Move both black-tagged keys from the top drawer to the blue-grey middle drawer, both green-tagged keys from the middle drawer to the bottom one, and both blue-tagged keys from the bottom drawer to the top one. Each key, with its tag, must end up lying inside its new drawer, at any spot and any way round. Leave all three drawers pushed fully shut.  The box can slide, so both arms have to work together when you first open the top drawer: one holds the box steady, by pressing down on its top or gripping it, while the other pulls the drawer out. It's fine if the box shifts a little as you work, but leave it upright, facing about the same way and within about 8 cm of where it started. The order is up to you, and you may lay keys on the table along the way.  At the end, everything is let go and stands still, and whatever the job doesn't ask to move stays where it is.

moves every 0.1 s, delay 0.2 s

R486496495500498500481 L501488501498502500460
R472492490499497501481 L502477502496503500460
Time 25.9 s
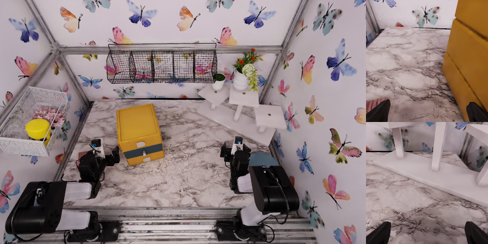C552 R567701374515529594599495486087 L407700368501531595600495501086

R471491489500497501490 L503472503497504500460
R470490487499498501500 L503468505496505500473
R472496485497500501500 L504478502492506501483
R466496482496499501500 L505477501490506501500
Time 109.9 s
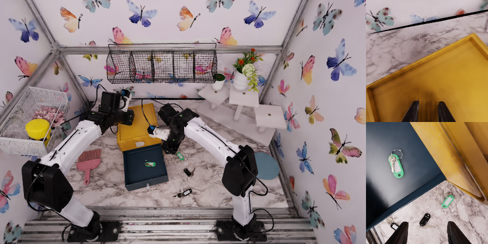C552 R484682355471595508533501594045 L438667393518569570597500476021

R470507481500483498500 L490558471477500505500
R470514481500483498500 L490558471477500505500
R468518483500484498500 L490558471477500505500
R474523487500488499500 L490558471477500505500
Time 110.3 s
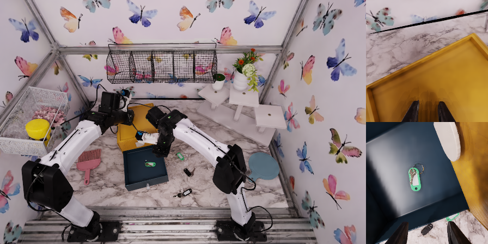C552 R473683351471596503516501599045 L438667393518569570597500476021

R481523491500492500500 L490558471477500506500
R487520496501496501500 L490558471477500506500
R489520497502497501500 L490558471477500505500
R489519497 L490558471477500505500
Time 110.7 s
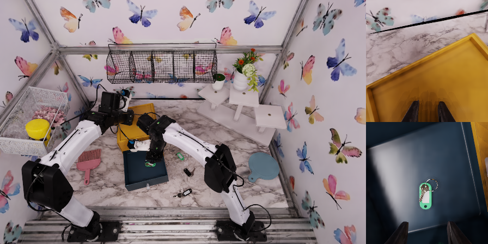C552 R466690348473596499505502600045 L438667393518569570597500476021

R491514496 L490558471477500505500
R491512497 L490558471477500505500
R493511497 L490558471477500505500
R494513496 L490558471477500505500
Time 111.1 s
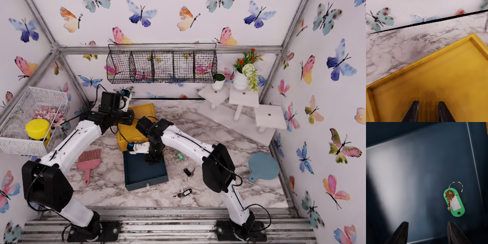C552 R464694348472596499503502600045 L438667393518569570597500476021

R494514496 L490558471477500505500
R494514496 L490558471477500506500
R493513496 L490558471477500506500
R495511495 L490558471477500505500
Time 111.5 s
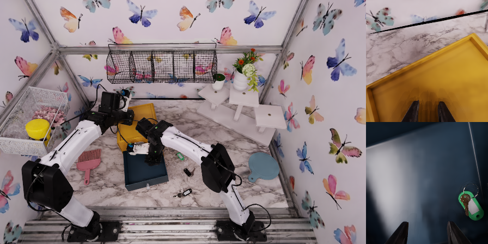C552 R463697348472596499503502600045 L438667393518569570597500476021

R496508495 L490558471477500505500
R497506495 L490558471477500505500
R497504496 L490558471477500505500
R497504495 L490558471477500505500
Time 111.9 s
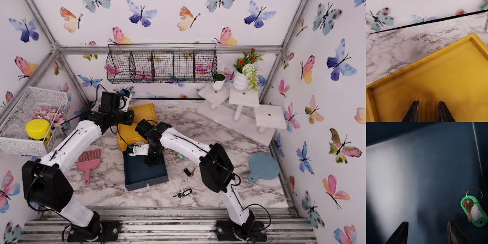C552 R463699348472596499503502600045 L438667393518569570597500476021

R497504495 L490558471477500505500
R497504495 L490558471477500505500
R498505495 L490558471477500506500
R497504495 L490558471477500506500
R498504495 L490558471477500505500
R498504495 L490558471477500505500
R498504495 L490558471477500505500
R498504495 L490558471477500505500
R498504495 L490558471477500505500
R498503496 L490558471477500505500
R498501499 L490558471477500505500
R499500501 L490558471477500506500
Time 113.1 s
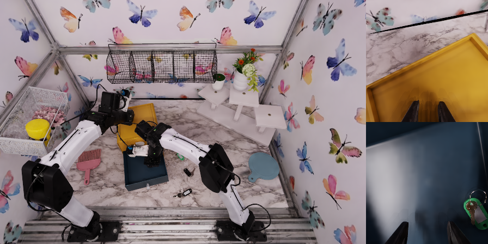C552 R462700347472596499502502600045 L438667393518569570597500476021

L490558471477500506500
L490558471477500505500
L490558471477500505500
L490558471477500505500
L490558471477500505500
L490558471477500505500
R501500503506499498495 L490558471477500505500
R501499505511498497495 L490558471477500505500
